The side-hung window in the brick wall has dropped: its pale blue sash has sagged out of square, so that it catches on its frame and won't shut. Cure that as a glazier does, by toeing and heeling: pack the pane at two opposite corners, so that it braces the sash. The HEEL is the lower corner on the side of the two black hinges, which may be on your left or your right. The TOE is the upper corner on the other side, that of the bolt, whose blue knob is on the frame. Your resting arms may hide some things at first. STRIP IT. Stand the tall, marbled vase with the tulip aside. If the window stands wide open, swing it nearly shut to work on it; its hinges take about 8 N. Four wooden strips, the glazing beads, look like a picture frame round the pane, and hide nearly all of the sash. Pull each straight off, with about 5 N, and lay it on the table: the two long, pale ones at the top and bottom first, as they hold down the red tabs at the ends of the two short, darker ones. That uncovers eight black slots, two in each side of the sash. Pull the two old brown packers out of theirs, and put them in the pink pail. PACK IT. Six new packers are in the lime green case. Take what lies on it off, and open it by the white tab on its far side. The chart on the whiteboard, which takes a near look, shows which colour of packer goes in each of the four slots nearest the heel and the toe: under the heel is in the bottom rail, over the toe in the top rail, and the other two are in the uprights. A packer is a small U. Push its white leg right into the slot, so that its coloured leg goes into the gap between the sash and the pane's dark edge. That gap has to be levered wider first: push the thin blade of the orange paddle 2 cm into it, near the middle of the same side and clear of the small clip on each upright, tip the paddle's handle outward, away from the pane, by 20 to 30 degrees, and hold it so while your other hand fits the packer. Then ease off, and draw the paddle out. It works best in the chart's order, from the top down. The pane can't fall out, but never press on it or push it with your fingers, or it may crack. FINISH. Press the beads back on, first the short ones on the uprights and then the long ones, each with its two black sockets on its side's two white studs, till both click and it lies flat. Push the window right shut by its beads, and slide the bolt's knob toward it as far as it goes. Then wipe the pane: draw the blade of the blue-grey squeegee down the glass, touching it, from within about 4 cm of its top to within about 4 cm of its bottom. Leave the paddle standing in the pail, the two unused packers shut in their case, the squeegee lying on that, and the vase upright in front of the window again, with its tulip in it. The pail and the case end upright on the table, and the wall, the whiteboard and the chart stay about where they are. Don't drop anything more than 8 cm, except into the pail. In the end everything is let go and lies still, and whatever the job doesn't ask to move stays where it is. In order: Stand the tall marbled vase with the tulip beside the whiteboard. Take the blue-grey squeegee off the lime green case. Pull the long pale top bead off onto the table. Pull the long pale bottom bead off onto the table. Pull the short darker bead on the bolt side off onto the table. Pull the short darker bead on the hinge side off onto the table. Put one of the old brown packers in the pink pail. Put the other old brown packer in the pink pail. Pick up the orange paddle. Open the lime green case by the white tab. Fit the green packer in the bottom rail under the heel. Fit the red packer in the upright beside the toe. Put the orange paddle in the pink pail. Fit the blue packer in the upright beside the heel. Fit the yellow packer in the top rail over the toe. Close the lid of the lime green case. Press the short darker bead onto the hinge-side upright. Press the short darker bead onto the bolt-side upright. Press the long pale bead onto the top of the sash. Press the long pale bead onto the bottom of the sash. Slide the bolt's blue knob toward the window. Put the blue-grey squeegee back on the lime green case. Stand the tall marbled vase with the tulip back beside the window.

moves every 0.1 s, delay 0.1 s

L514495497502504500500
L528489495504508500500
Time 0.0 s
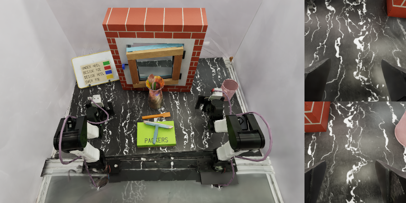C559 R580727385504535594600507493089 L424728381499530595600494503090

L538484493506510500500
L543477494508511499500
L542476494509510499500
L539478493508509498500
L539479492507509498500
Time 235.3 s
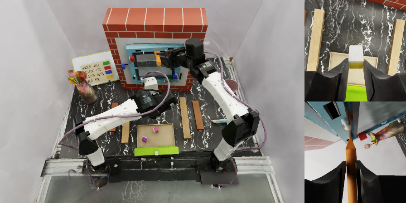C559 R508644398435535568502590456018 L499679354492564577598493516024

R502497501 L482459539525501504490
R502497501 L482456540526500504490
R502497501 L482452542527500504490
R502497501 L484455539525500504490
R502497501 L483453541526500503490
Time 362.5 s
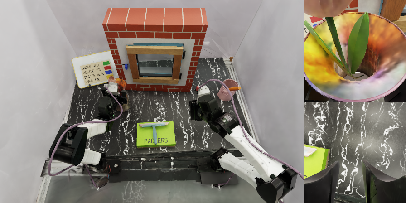C559 R554696352480564575597503523041 L452702391516509598599502484071

R526497523516491500500 L544471501511509495490
R519497519514491500500 L538471503511508495490
R503497515510490499500 L539471504511509495490
R492501511506490498500 L539471505510508495490
R490504509503492499500 L546471505510510495490
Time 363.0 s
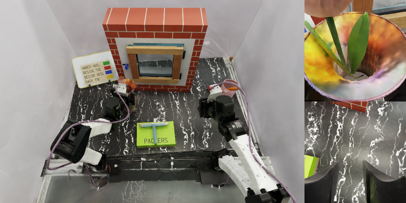C559 R563693356477552583597501526041 L465702390525509596597503474071

R494507508502495499500 L539471504510508494490
R495508508501496499500 L540471504510509494490
R496508508501497498500 L539471506510508494490
R497507507501498498500 L548470508509510494490
R498504506 L540470506509509494490
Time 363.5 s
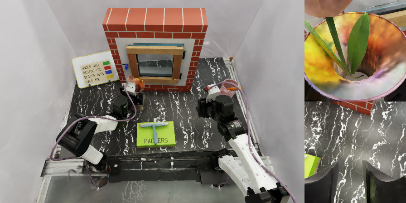C559 R562694357474551582595500531041 L479702391535508593594503465071

R499500504 L540470505509509494490
R500498502 L541470506509510493490
R500498501 L546470508509511493490
L542470506509510493490
L538473503509510493490
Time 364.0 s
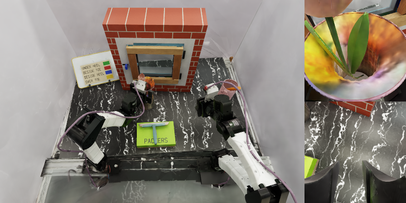C559 R561695359474550582595499531041 L493702393543508590590502456071

L532475503509509493490
L529476504508508493490
L523476502508507494490
L518480500508506494490
L514484499508505494490
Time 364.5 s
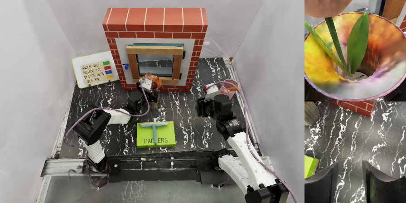C559 R561695359473550582595499532041 L501702395549507587587502451071

L513487500507505494490
L511486499507504495490
L510489498506504496490
L509493498505504496490
L509495498505504496490
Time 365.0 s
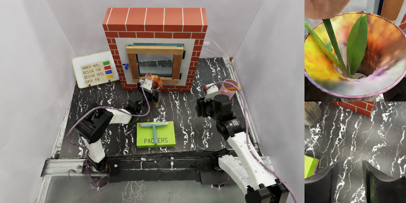C559 R561695359473550582595499532041 L503702395550504587587501450071

L508498497504504497490
L507498496504504498490
L507498496503504498490
L506498495502504498490
L506498495502504499490
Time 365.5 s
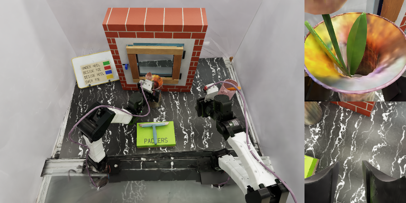C559 R561695359473551582595499532041 L503702396550501587587501450071

L506498495502504499519
L506498495502504499519
L506498495502503499518
L503499496
L500501498
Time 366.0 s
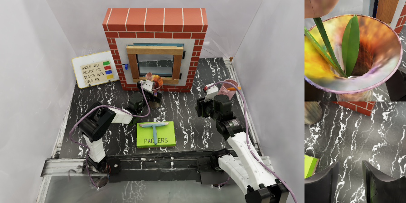C559 R561695359474551582595499532041 L505701395553499585585500447089

L497503500
L497503500
L498503500
L498503501
L498502501
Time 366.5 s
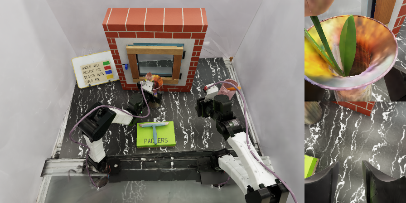C559 R561695359473551582595499532041 L505702394553498585585501447089

L498502501
L499502501
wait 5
L493501496
L487501492
L482501483
L480492477
L479480473504501496500
L480474471505501495500
L482472470506501495500
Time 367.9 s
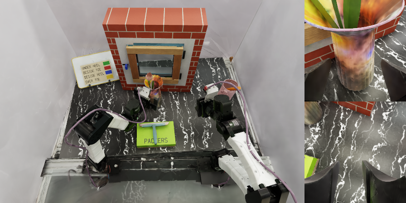C559 R561695359473551582595499532041 L497708385553505585585502447089

L486473472505501495500
L490474477505501495500
L493476481504500496500
L495481484503500497500
L495485486
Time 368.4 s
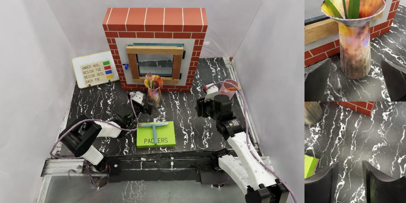C559 R561695359473551582595499532041 L493702377554500584584501446089

L495489489
L495492490
L495494490
L495494490
L495494491
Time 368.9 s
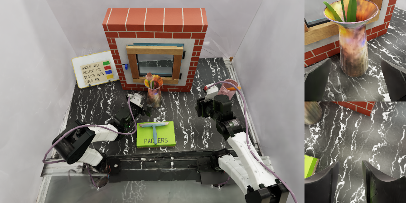C559 R561695359473551582595499532041 L492699373554499584584501446089

L496494494
L497496496
L498498497
L498498497
L499497497
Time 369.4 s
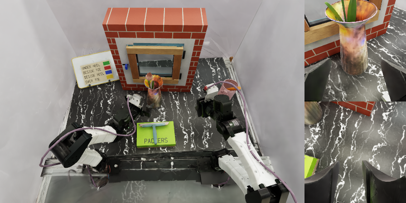C559 R561695359473551582595499532041 L491698372554499584584501446089

L499497498
L499496498
L499498499
hold
hold
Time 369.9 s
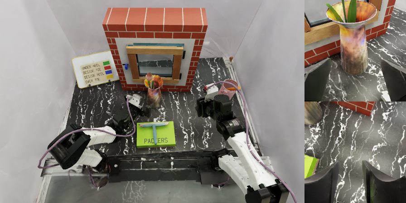C559 R561695359473551582595499532041 L491697371553498585585501447089

hold
hold
hold
hold
hold
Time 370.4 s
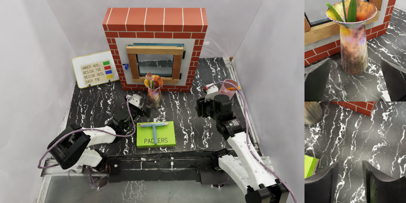C559 R561695359473551582595499532041 L491697371553498585585501447089

hold
hold
hold
hold
hold
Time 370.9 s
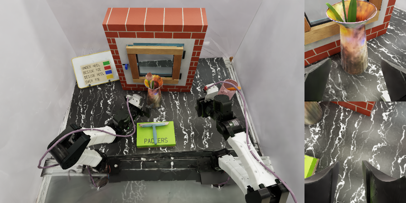C559 R561695359474551582595499532041 L491697371553498585585501447089

hold
hold
hold
hold
hold
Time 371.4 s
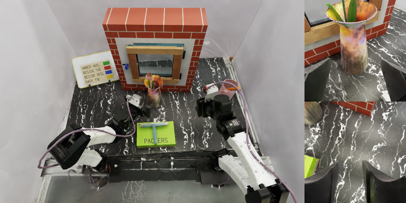C559 R561695359474551582595499532041 L491697371553498585585501447089

done
